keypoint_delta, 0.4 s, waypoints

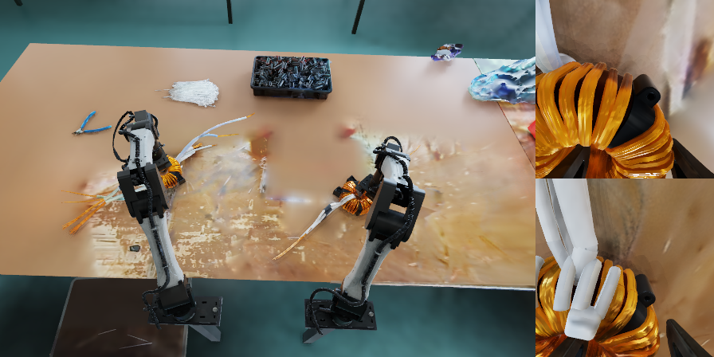R 382 939 520, 1 100 0, 67 -1 -75, 65. L -386 928 662, -10 98 20, -57 -22 79, 67. Camera 986, 2 84 54, 100 -2 0

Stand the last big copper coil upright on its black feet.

R497512498499500494494500501 L497507501502497501496498508
